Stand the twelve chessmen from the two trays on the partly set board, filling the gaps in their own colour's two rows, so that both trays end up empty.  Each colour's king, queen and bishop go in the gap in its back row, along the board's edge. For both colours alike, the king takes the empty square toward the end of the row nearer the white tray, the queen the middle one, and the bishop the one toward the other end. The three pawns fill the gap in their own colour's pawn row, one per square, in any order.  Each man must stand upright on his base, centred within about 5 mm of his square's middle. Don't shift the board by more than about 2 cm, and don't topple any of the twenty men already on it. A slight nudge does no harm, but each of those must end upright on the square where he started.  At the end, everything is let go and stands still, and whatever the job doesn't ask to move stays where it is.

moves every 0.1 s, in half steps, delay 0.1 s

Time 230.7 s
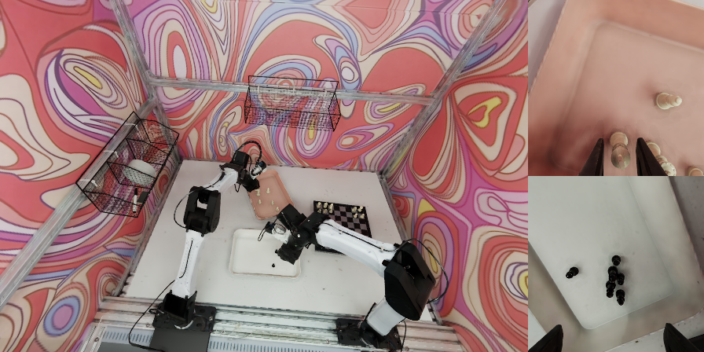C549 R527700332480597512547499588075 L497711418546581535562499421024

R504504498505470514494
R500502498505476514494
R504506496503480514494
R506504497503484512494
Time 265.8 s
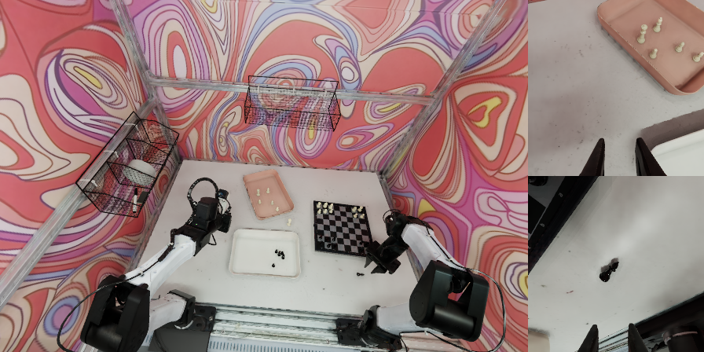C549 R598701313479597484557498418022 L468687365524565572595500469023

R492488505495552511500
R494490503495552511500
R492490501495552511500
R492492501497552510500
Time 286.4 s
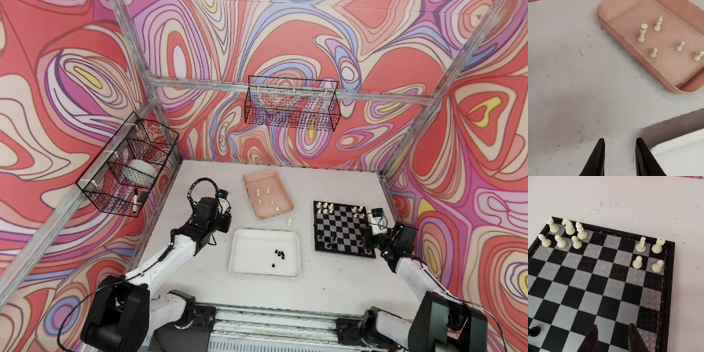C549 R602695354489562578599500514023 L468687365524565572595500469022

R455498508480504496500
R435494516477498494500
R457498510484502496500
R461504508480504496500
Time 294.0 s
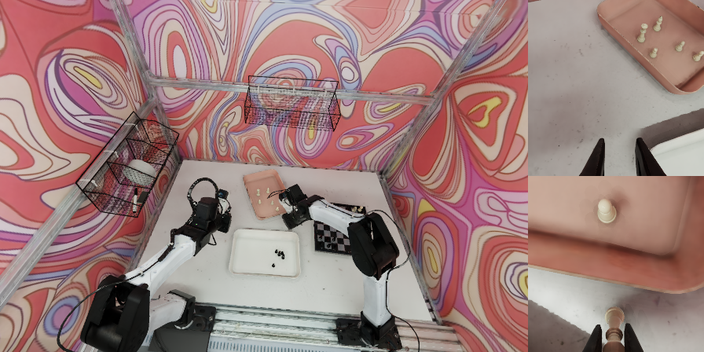C549 R534714369485595528587499550016 L468687365524565572595500469022

R498496502500500500495
R500496502500500500495
R500496502500500500495
R500496502500500500495
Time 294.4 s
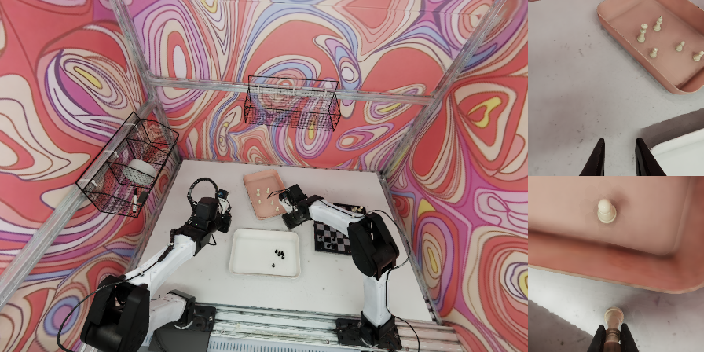C549 R534714369485595528587499550012 L468687365524565572595500469022

R500496502500500500507
hold
R500482502
R498468502
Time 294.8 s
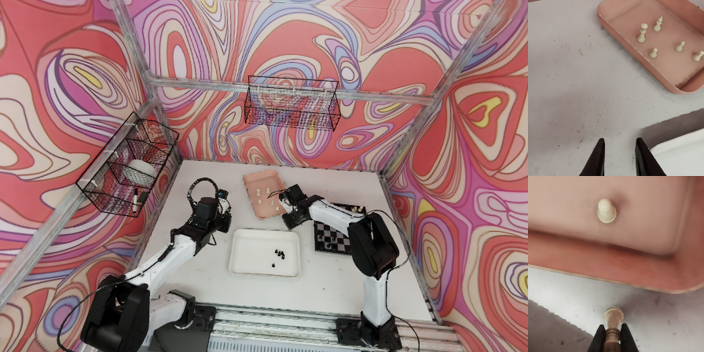C549 R534714369486595528587499550012 L468687365524565572595500469022

R500446502
R500428502
R514402503502504502500
R528380503502508502500
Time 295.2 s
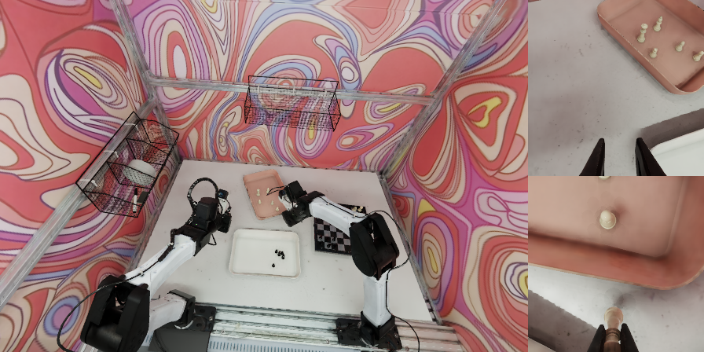C549 R533709370486595527587499550012 L468687365524565572595500469022

R555386509502514502500
R576400513502518502500
R585428512500520500500
R589454510500522500500
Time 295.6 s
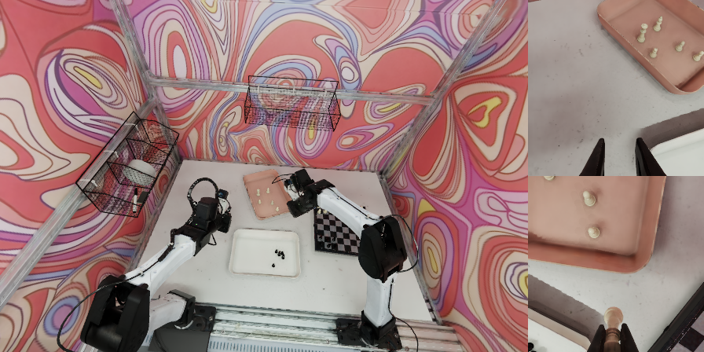C549 R539696373487595529590499544012 L468687365524565572595500469022

R587464512502522500500
R590466516504522502500
R594470519504524502500
R594474517504524502500
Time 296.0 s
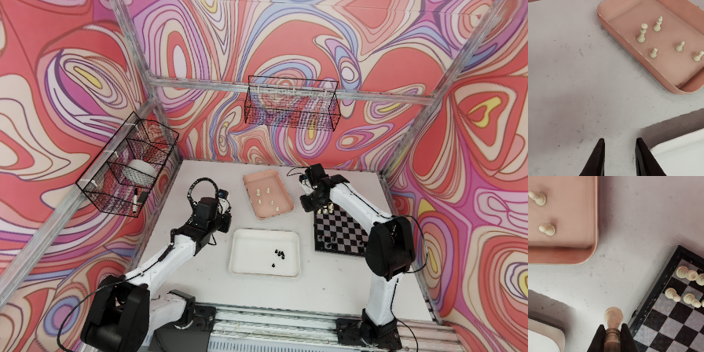C549 R553693376491595529594499533012 L468687365524565572595500469022

R592476518504524502500
R590476518504524502500
R590476518504524502500
R590476522504524502500
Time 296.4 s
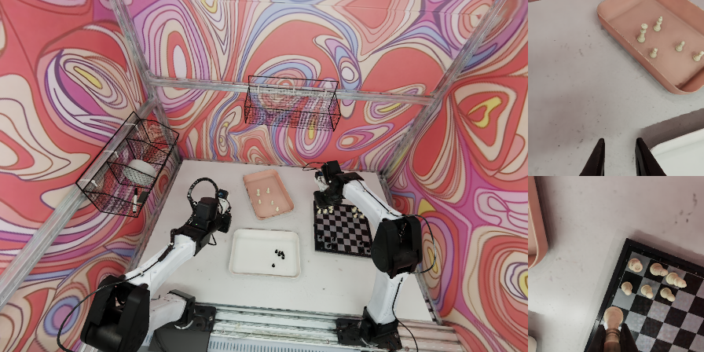C549 R567693380495595529598499520012 L468687365524565572595500469022

R587482524506522501500
R576490523504520500500
R564504518502518500500
R546504518502512500500
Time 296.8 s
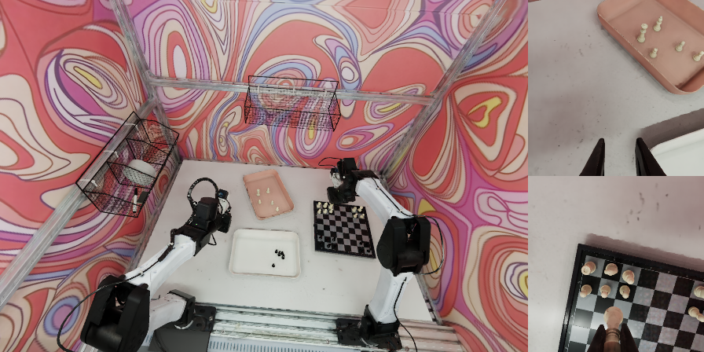C549 R581692383499595531600499508012 L468687365524565572595500469022

R538512515502510500500
R532514515504508500500
R528514516504508500500
R525516514504508500500
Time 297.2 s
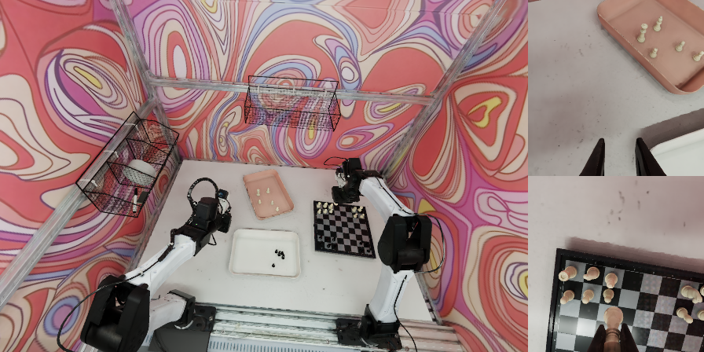C549 R586693384500595531600499504012 L468687365524565572595500469022

R523520512502506500500
R519516508
R515520507
R513522505
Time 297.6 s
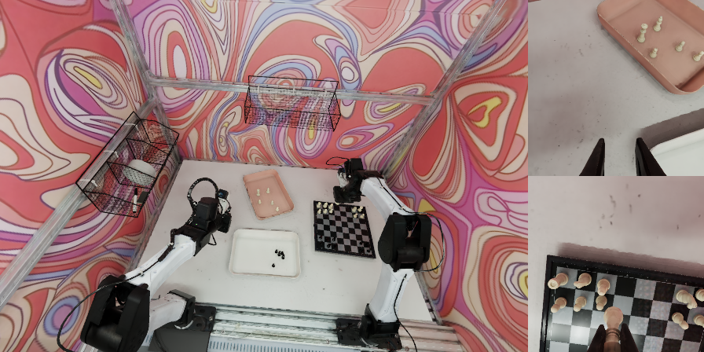C549 R588695385501595531600499502012 L468687365524565572595500469022

R512526503
R512528499
R512524499
R510518499
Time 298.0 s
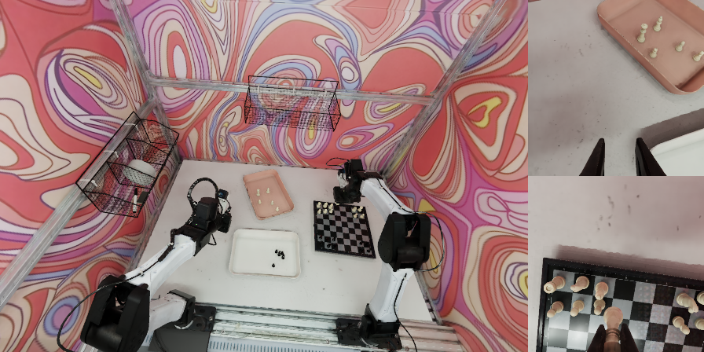C549 R588696386501595532600499501012 L468687365524565572595500469022

R508516501
R508514499
R510514499
R508512497
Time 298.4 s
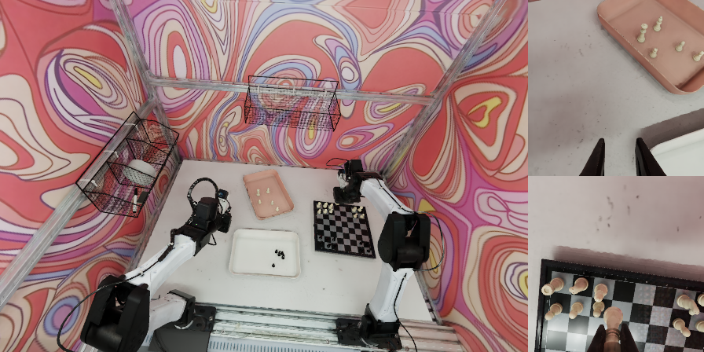C549 R589697386501595532600499501012 L468687365524565572595500469022

R506508499
R502504500
hold
hold
